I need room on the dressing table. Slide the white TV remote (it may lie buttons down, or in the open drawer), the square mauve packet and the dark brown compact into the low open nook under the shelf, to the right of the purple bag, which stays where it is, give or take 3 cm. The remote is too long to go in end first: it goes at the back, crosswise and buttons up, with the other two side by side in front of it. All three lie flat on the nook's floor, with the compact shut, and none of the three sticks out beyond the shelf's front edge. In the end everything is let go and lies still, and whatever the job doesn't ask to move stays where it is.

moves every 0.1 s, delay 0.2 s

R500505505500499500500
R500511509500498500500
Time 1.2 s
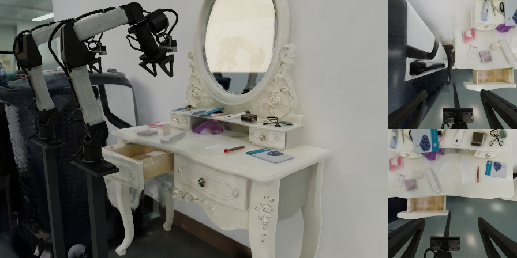C512 R471510550536587534569500427094 L376510650538586534569498428094

R501525521501495499495
R503534532503492497495
R505539541504490496494
R508537546507490493500
R510535550508490492494
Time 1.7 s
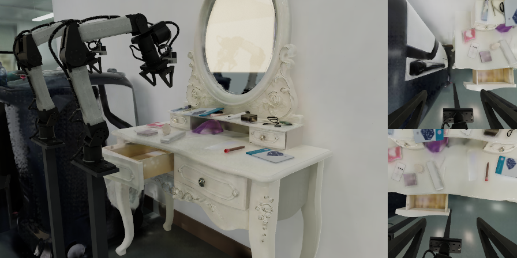C512 R469522556529590534574501433089 L376510650538586534569498428094

R512537551509491492500
R513538553509491493494
R513541554508491494500
R512538553508490494495
R511535551509490494500
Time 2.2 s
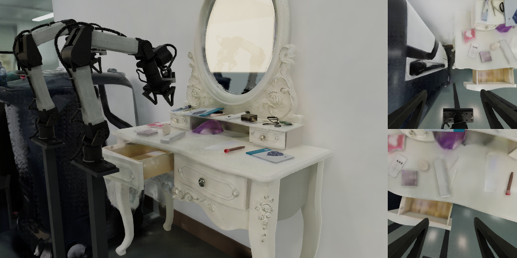C512 R469542571526588540584501445080 L376510650538586534569498428094

R510528546509491495495
R508524542508491495500
R505518537508491496500
R502515532507492497500
R501510524506493498500
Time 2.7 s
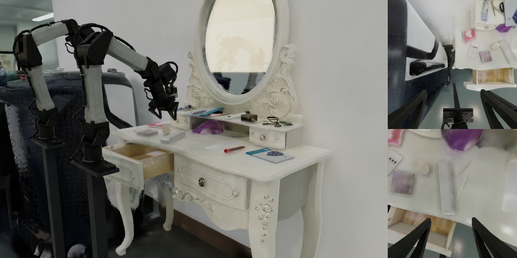C512 R472559586524586545588500453073 L376510650538586534569498428094

R500506519505494498500
R499503514504495499500
R497501511504495499500
R496502509503495500500
R496502508502495500500
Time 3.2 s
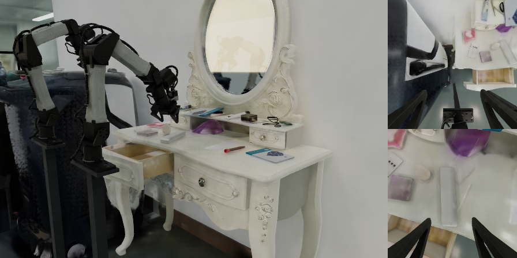C512 R473562591525584548590499456073 L376510650538586534569498428094

R496501508502496501500
R496501508502496501500
R496501508502496501500
R496501508502496501500
R496501508502496501500
R496501508502496500500
R497500507502496500500
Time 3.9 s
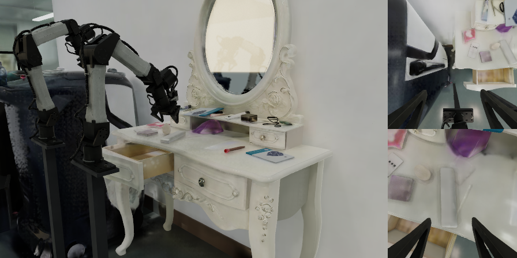C512 R473563591524584549590499456073 L376510650538586534569498428094

R498498505502497500500
R499498504
R500498503
R500499503
R500498503
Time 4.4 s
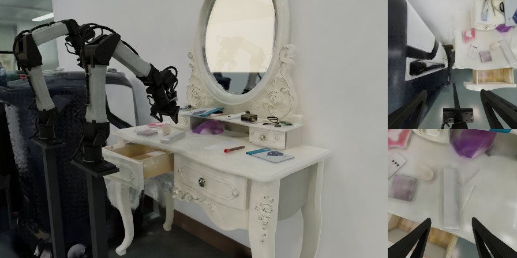C512 R472563593522584550591500459073 L376510650538586534569498428094

R501498502
R501498502
R501498502
R501499502
R501499502
R501499502
R501498502
R501498502
R501498502
R502502504
R503505507
R506514514
R507520520
R510525526
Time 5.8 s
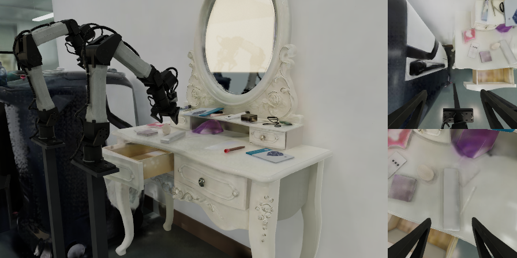C512 R472565594522584550591501460073 L376510650538586534569498428094

R513524530503499498500
R514519529504500497500
R514514527504501496500
R510509519503501497500
R508506512502502498500
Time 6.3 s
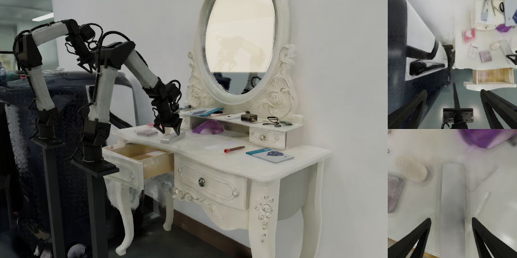C512 R474579601518586548593502462073 L376510650538586534569498428094

R507505506502502498500
R506505503501503499500
R504507501
R502509499
R501510498
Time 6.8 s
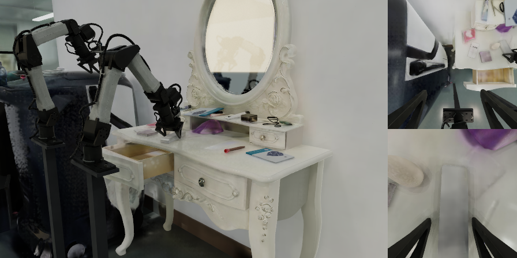C512 R475583604519584550593501463073 L376510650538586534569498428094

R500511496498503501500
R499511495498503501500
R499510495497503501500
R499510494497503501500
R498510494497503502500
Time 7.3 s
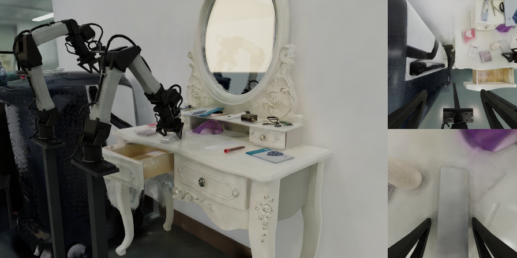C512 R476584605520584551593500463073 L376510650538586534569498428094

R498510493497503502500
R498510493497503502500
R498510493497502502500
R498510493497502502500
R498510493497503502500
R498510493497503502500
R498510493497503502500
R498510493497503502500
R498510493497503502500
R498510493497503502500
R498510493497502502500
R498510493496502502500
R497509493496502502500
R497510493496502502500
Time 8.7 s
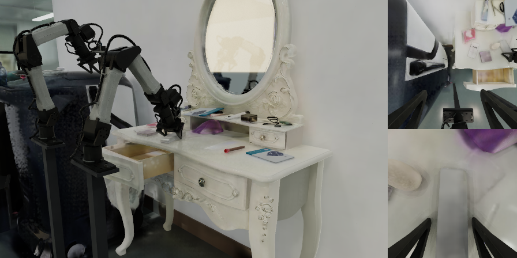C512 R476584605520583552593500463073 L376510650537586534569498428094

R497510493496502502462
R497510493496502502462
R496509493496501502481
R496510492496501503489
R496510492496501503489
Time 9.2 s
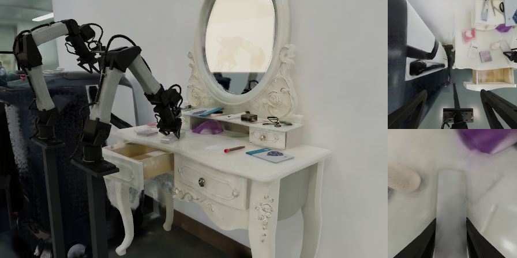C512 R477584605521583552593500462047 L376510650537586534569498428094

R496510492496501503489
R496506492496501502490
R495502492496501502490
R496490492497501502490
R496479492498501501490
R495469493501502503490
R496458494504503504490
R496454498510505509490 L504502498498500498500
R497450505517507512490 L508505495496500495500
R500448509522509516490 L519512488490499489500
R499449511525510519490 L530517483485498483500
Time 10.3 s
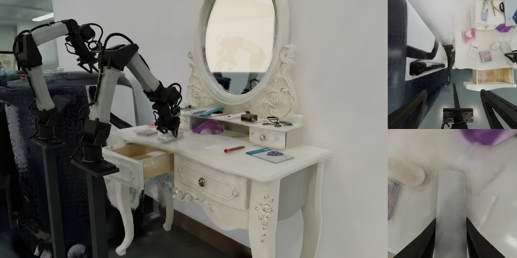C512 R474581603517585551591507459047 L376510650538586534569498428094

R497450512527510520490 L539517477482498477500
R495450513529510520490 L546513473482498472500
R496448516530510519490 L548509472481497470500
R499443518532510518490 L550506472481497468500
R502440519533511517490 L551504474480496467500
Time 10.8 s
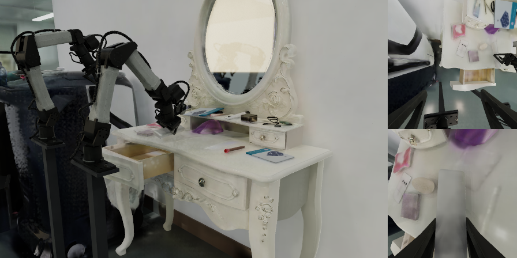C512 R472576602505577564577538449047 L386522644549586516569473433094

R503438519534511517490 L551503474480497467500
R503437518534510516490 L552501475480497467495
R503435518534510516490 L552498476480497466495
R503433517534510515490 L552497477480497466500
R504431517534510514490 L552494478481497465500
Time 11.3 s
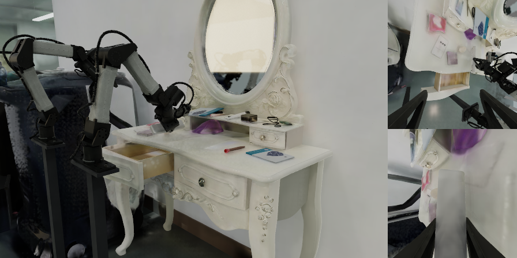C512 R470571605499559581550570449047 L401534633572570498560437451091

R504430516535510513490 L552490478481497465500
R505429515535511513490 L551487479482497464500
R504431513534510512490 L551485481482497463500
R504433512532509511490 L551487482481497464500
R503439511529508508490 L550484483482497466495
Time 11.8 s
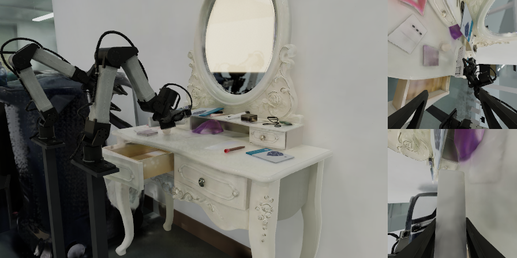C512 R470564607504536593518592464047 L417546623589544488540412476090

R502446510526507507490 L549479485485496466495
R503454508522506505490 L546472489489495469500
R505458506519507503490 L542468493493495472500
R506461505517506500490 L534463498497495477500
R505464504514505497490 L530462502500496481500
